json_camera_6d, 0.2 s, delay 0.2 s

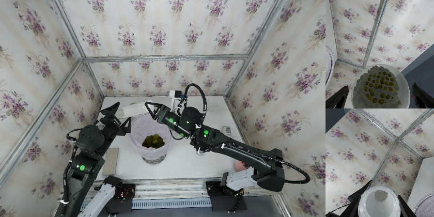R -49 -11 549, -79 -52 32, 29 15 95, 49. L -174 16 582, 32 -72 62, -35 -70 -62, 92. Camera 878, 0 -64 -77
{"right": {"position": [-0.049, -0.011, 0.549], "rotation": [0.541, -0.840, -0.034, 0.288, 0.148, 0.946], "gripper": 0.049}, "left": {"position": [-0.174, 0.016, 0.582], "rotation": [-0.880, 0.022, 0.474, -0.353, -0.698, -0.623], "gripper": 0.092}}

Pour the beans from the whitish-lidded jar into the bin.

{"right": {"position": [-0.049, -0.011, 0.549], "rotation": [0.541, -0.840, -0.033, 0.288, 0.148, 0.946], "gripper": 0.032}, "left": {"position": [-0.173, 0.016, 0.584], "rotation": [-0.880, 0.026, 0.474, -0.354, -0.699, -0.621], "gripper": 0.089}}
